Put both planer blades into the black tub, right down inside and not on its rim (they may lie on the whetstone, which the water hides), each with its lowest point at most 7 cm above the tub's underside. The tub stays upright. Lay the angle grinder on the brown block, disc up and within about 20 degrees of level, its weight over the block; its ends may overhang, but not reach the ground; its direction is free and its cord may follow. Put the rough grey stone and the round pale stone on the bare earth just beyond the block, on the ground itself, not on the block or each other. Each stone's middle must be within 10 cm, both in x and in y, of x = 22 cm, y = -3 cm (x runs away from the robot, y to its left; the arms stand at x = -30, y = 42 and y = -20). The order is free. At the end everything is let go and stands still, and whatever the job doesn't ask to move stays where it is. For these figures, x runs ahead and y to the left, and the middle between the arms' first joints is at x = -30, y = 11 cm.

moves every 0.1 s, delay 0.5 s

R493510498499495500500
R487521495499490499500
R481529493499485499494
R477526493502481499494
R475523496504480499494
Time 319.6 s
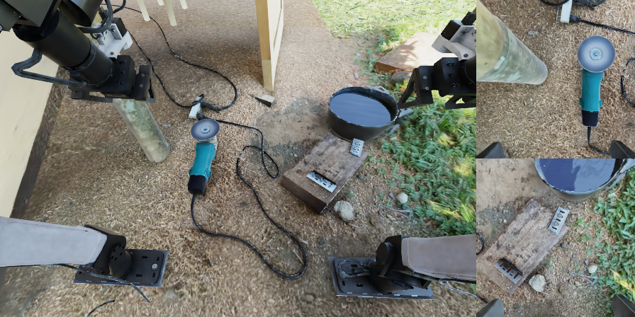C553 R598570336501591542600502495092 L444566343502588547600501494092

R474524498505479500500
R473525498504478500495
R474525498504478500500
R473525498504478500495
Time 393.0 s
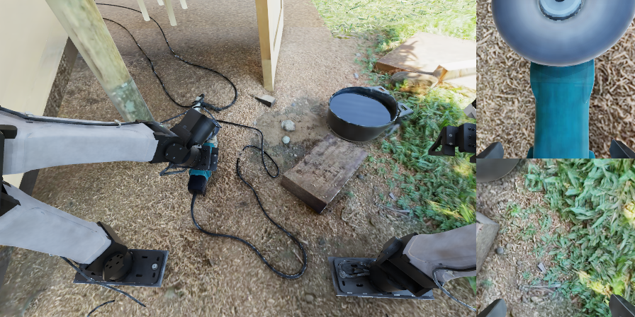C553 R634604329509593536596501471088 L469630348502585553600503492092

L504498510502501497460
L503498508502501498460
L502499506501501498460
L503500506500501498460
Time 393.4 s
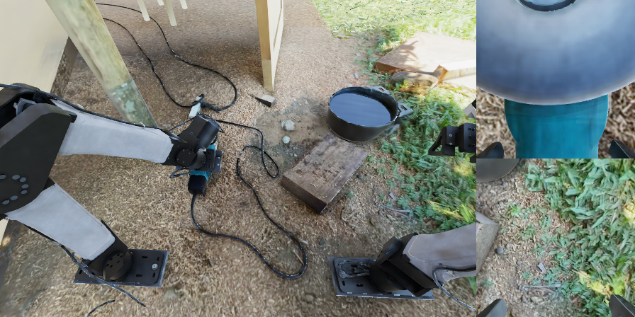C553 R634604329509593536596501471088 L470638354502584554600503492092

L503499506501501498460
L503499506501501498460
L503489506
L503479506
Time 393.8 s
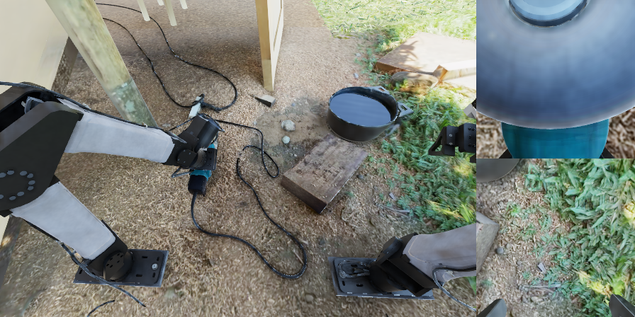C553 R634604329509593536596501471088 L471638355503583556600502492059

L503468506
L503457506
L503446506
L503434510505500497490
L506424517509499495490
L509426525514499494490
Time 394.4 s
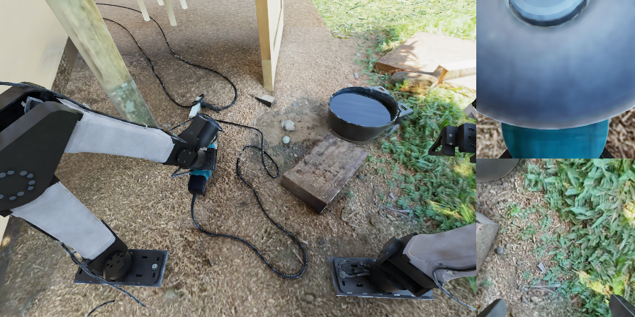C553 R634604329509593536596501471088 L471638355503584555600502492059

L513428534519498492490
L516430540523498490490
L518430544525497489490
L518430545525497488490
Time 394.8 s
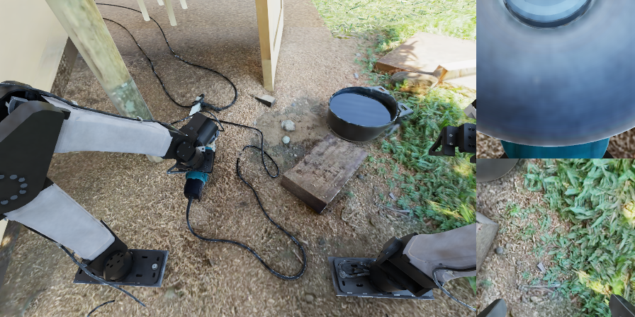C553 R634604329510593535596501471088 L469637349500591542599505489058

L518430545526497488490
L518433544525498489490
L517440540523498490490
L514441533519498492490
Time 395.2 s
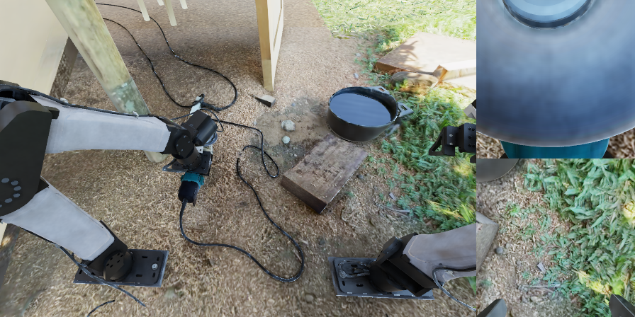C553 R634604329510593535596501471088 L467636345497593535599508488058

L509456524514498494490
L506472516509499496490
L502488508505499499490
L501496504
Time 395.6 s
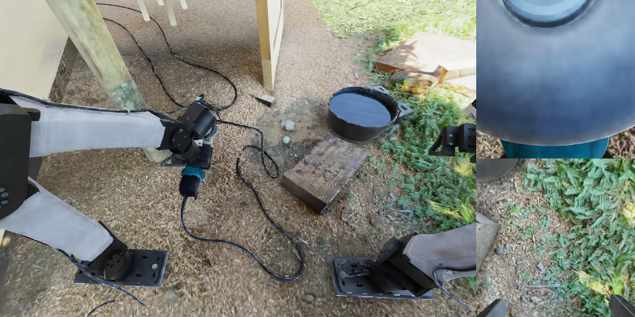C553 R634604329510593535596501471088 L469629349501591542599504489058

L502496505
L504494507504500498490
L505494508504500498490
L505494508504500498490
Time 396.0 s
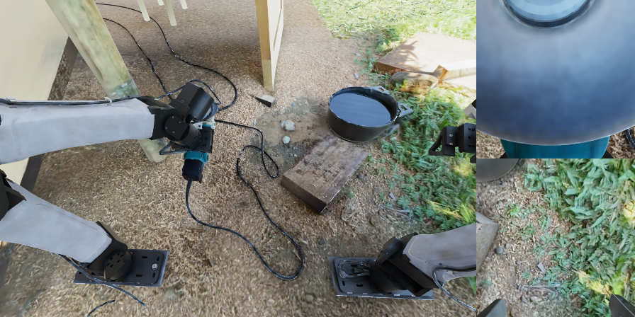C553 R634604329510593535596501471088 L471618355505585553600500490058

L505494507504500498490
L505494507504500497490
L505494507504500497490
L505495505503500498490
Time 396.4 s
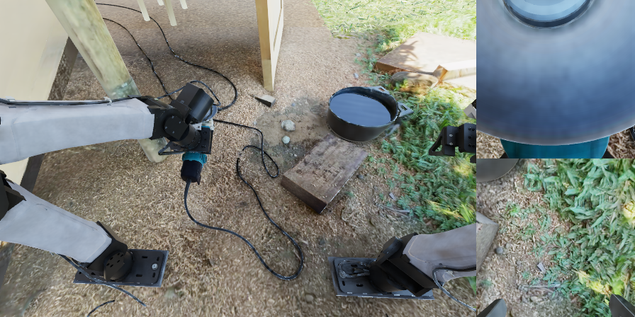C553 R634604329510593535596501471088 L470618355503586552600502491058

L503497504
L502498502
L502498501
L502498501
L502498501
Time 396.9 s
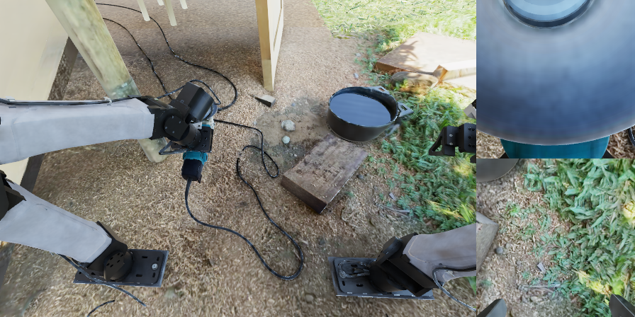C553 R634604329510593535596501471088 L471617356504585553600501491058

L502498501
L502498501
L501498502
L501499501
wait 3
L512497498500503500490
L524493495500507499490
L536489492500510499490
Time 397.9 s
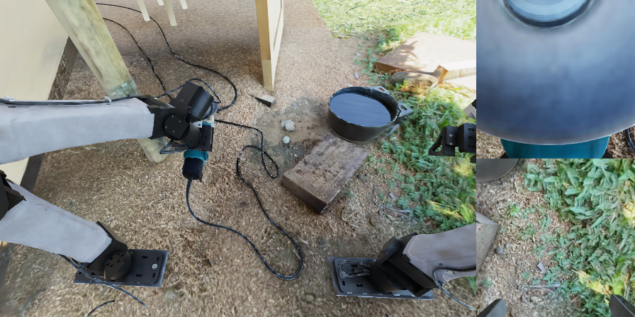C553 R634604329510593535596501471088 L471617356504584555600501491058

L543490488499513500490
L543495485497513501490
L539502484495513503490
L536508483494513505490
L535511482493513506490
L537511482493513506490
L539508483494514505490
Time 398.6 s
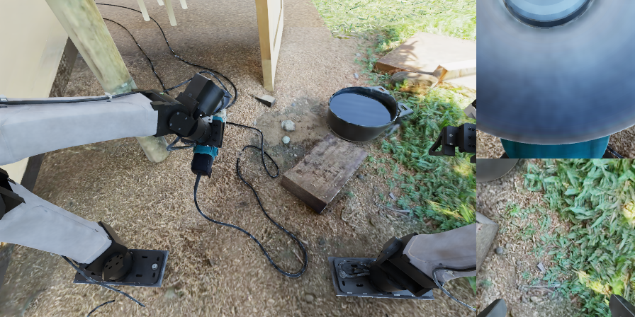C553 R634604329510593535596501471088 L482609356513580559598497481058

L542506484495514504490
L542506483495514504490
L543508483495514504490
L543510482495514504490
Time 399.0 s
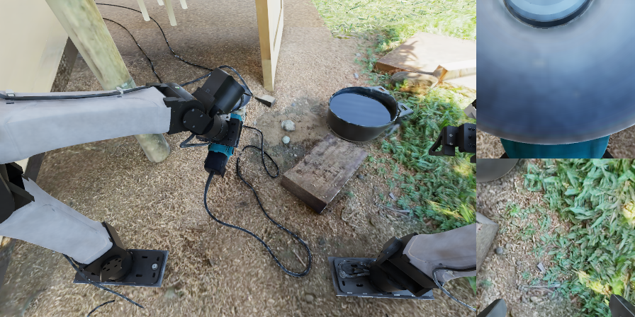C553 R634604329510593535596501471088 L495605352520579557595498470058

L543513481494514504490
L543514480494514504490
L543515480494513503490
L544515480494513503490
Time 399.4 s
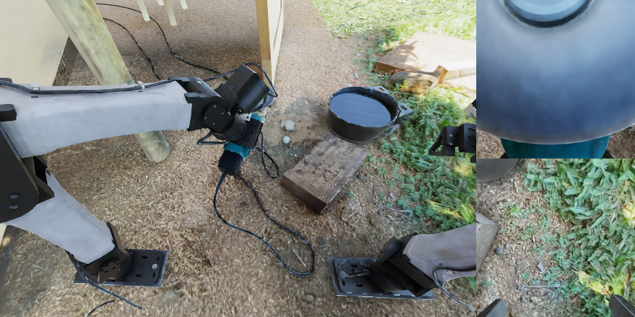C553 R634604329510593535596501471088 L508602349525580555591500459058

L544516479493513503490
L545517479493513503490
L545517479494513503490
L544518478494513503490
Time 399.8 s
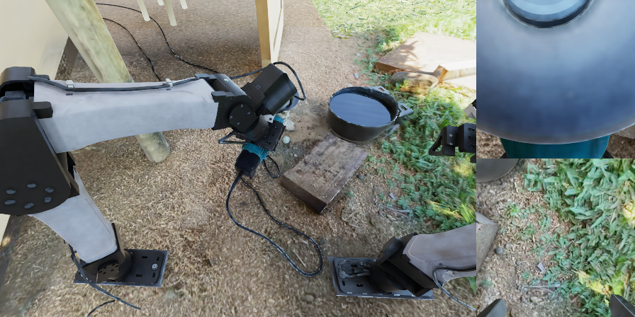C553 R634604329510593535596501471088 L521601346530580552586501449058

L543519478493513503490
L542519478493513503490
L539519478493511502490
L536518478494509502490
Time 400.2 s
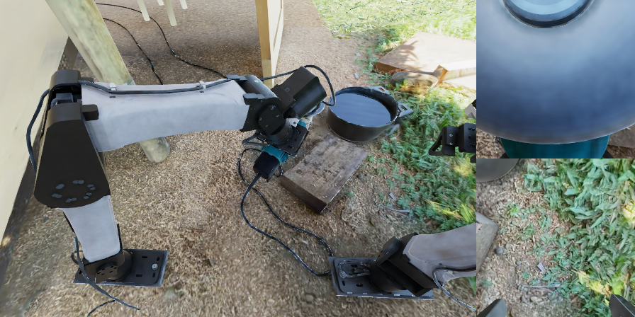C553 R634604329510593535596501471088 L535602343534580549580502440058

L532517478494507502490
L529516479494506503490
L525520482494505502490
L521524484494503502490
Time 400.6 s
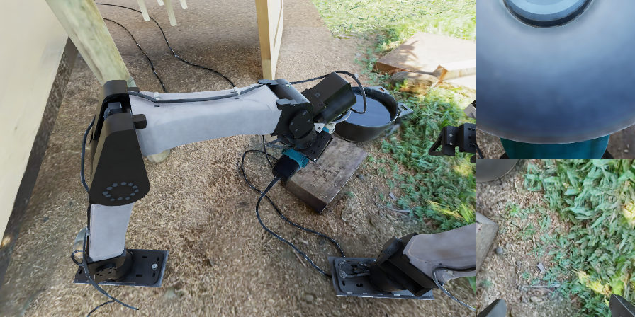C553 R634604329510593535596501471088 L549604340538581545574503433058

L514531487494502502490
L509535490494501502490
L507539492494501502490
L507539493495501500490
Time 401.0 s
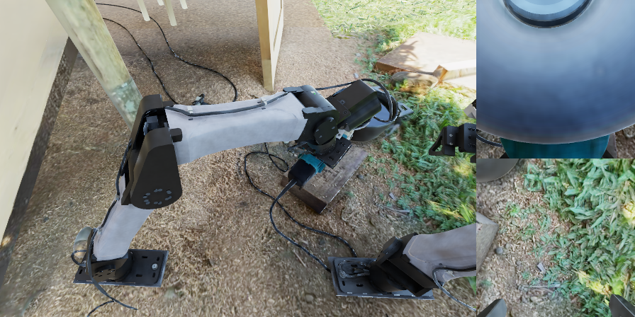C553 R634604329510593535596501471088 L559606337540581543571503429058

L507536493495501499490
L506536493495501499490
L505535493495501499490
L505534492495501499490
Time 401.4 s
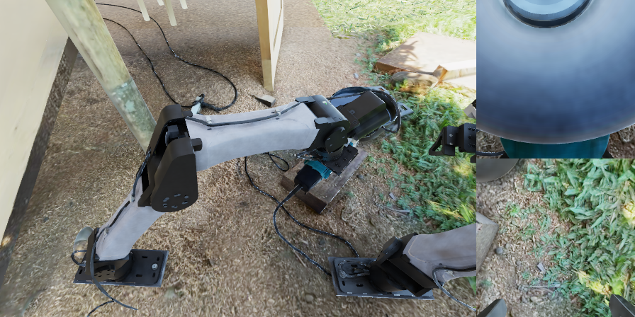C553 R634604329510593535596501471088 L563611336539582542569504428058

L505533492495501499490
L504532492495501499490
L504532492495501499490
L504532492495501499490
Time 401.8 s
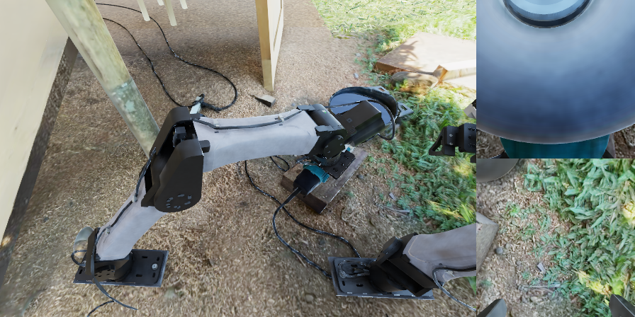C553 R634604329510593535596501471088 L563616336538582541569504428058

L503531491495501500490
L503529491495501499490
L503526491495501500490
L503524491495501500490
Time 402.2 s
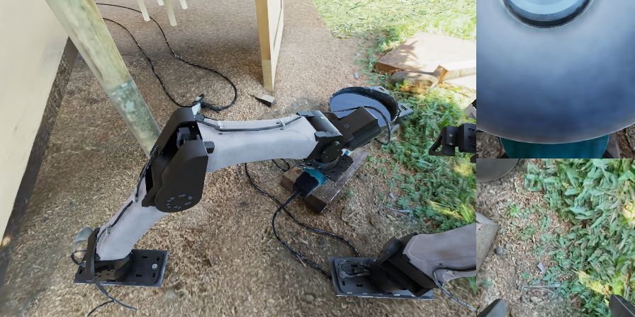C553 R634604329510593535596501471088 L564620336539582541569504428058

L503522491495501500490
L503520491495501499490
L503519491495501499490
L503518491495501499490
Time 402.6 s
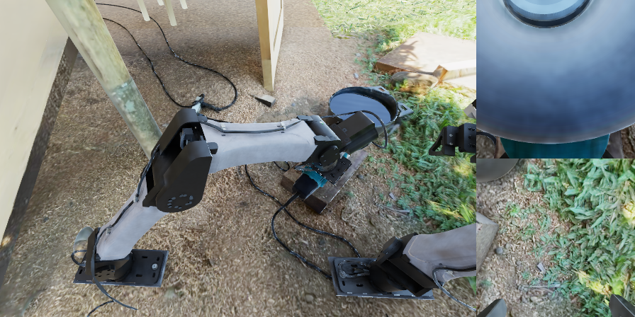C553 R634604329510593535596501471088 L564622336539582542569504428058

L503515492496501499490
L505508494497501498490
L504508494497501498490
L504508494497501498490
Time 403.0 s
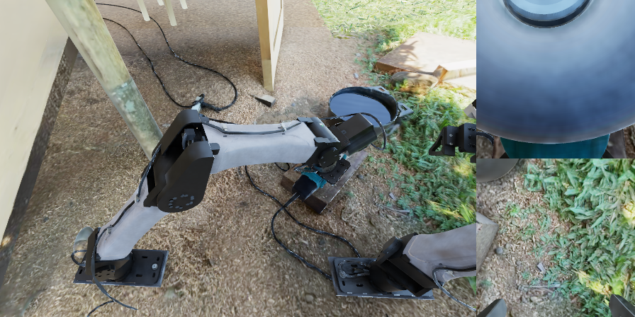C553 R634604329510593535596501471088 L564624336538583541569504428058

L504507494497501498490
L504505494
L504503494
L503503495
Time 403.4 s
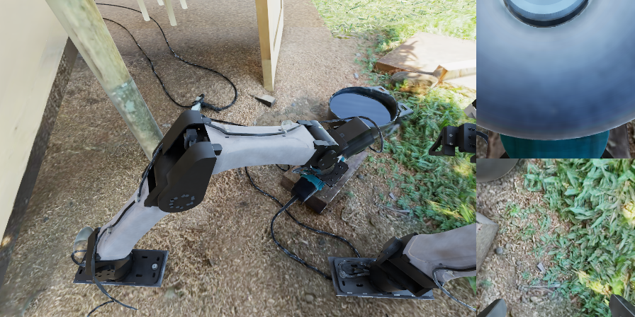C553 R634604329510593535596501471088 L563626336538583540569503428058

L503503495
L502503496
L502503496
L502503496
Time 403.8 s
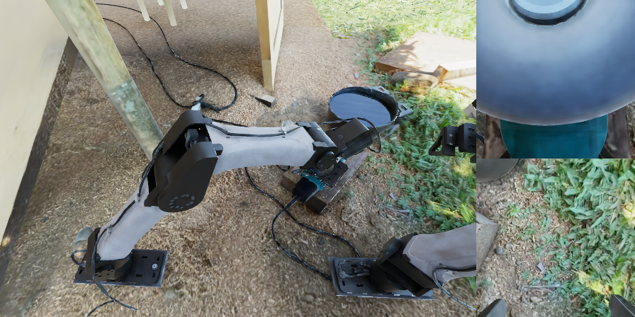C553 R634604329510593535596501471088 L564627336539583540571501429058

L502503496
L502503496
L502503496
L502502496
L502503496
L501503497
L500503498
L500502498
L500502498
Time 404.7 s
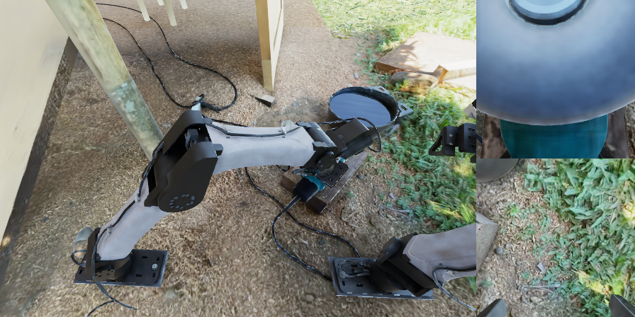C553 R634604329510593535596501471088 L564627336539583540570500429058

L500502498
L500502498
L500502498
L500502498
L500502498
L500502498
L500502498500500501535
L500502498500500501535
L498503499500500502529
L483512505499497508500
L483512505499497508500
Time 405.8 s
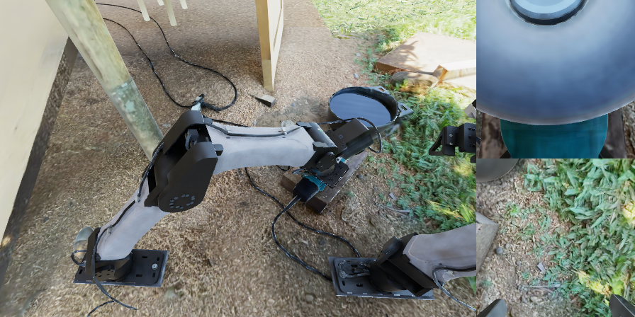C553 R634604329510593535596501471088 L564627335540583539570500428058

L483512505499497508500
L483512504499497508500
L479502500499497508500
L476491496499498507500
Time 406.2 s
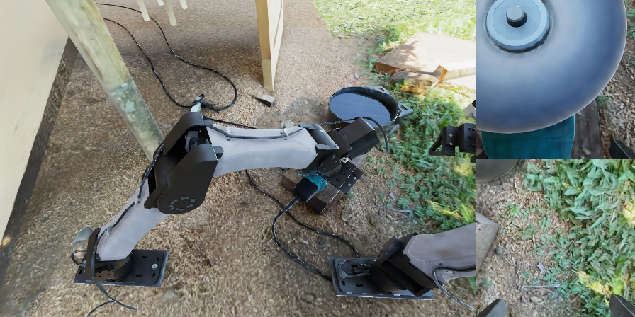C553 R634604329510593535596501471088 L569624334546580539568497426092

L471481491499498507500
L467471487499498507500
L462468484499498508500
L460473483498497509500
L454485485497496512500
L449496487496496514500
L446499487496496515500
L446496487497496514500
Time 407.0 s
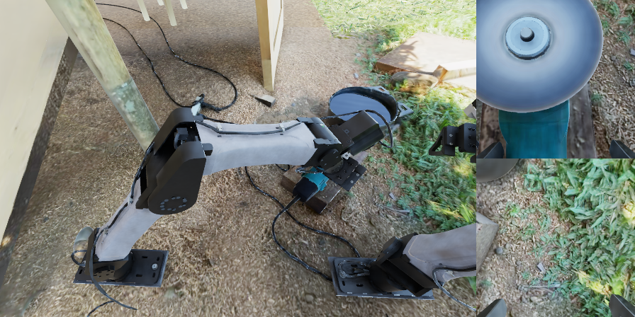C553 R634604329510593535596501471088 L568616332548578539567496426092

L455501491498496513500
L463508496498496512500
L468518500498495513500
L468524502498495514500
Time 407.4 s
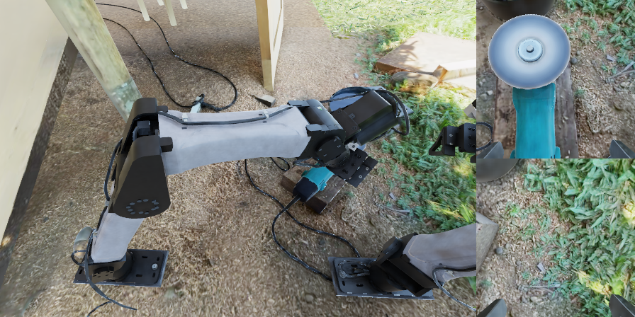C553 R634604329510593535596501471088 L565603327552576539566494425092

L469524503498495514500
L470523503498495513500
L473519504499496512500
L478511504500496509500
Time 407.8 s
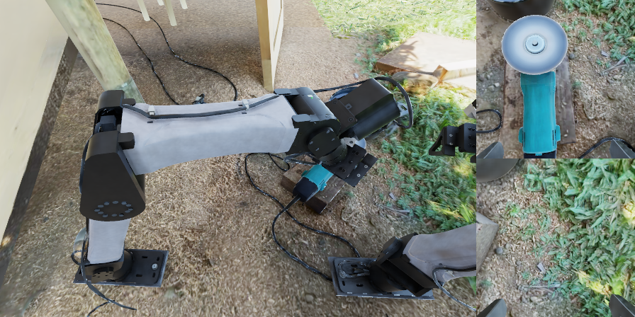C553 R634604329510593535596501471088 L559596323552577538565493425092

L486503503500497505500
L491499503501498502500
L496498502
L498499502
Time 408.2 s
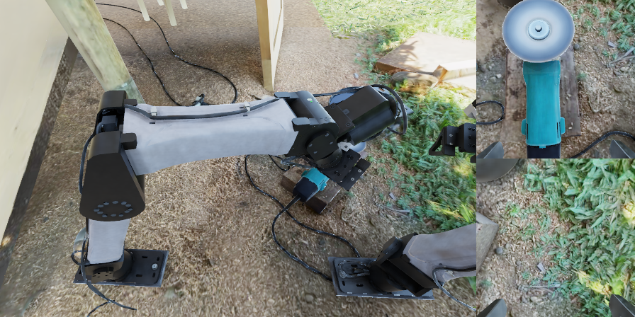C553 R634604329510593535596501471088 L556600322546580537567496426092

L500501502
L501501502
hold
L501501501
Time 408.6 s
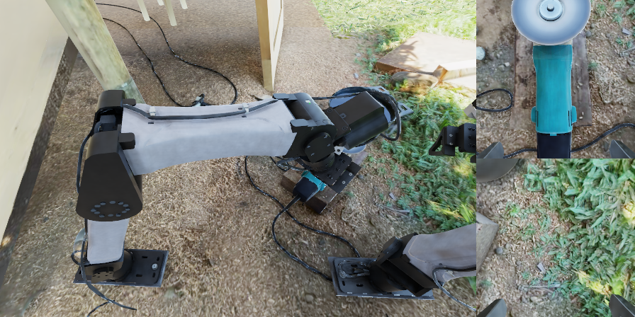C553 R634604329510593535596501471088 L552602322541583538568500427092

hold
hold
hold
hold
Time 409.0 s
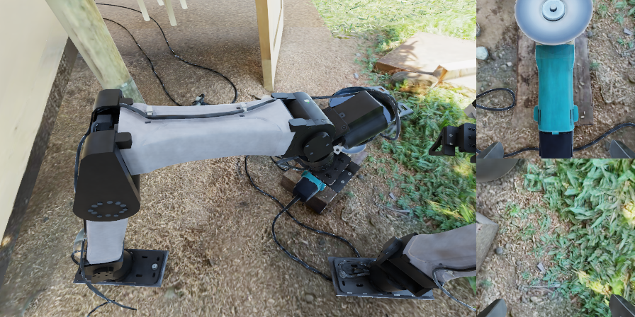C553 R634604329510593535596501471088 L552602322541583539569500427092

hold
hold
hold
hold
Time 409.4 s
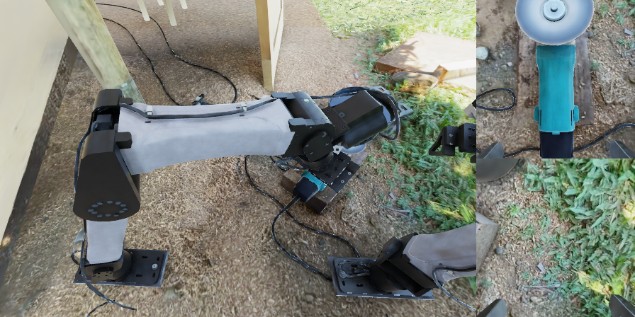C553 R634604329510593535596501471088 L551602323541583539569500427092

hold
hold
hold
hold
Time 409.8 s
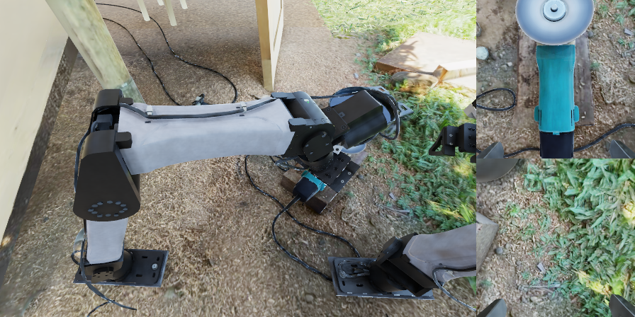C553 R634604329510593535596501471088 L551602323541583539569500427092

hold
hold
hold
hold
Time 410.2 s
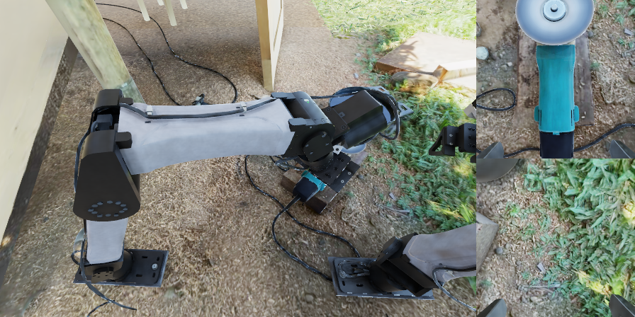C553 R634604329510593535596501471088 L551602323541583539569500427092

done
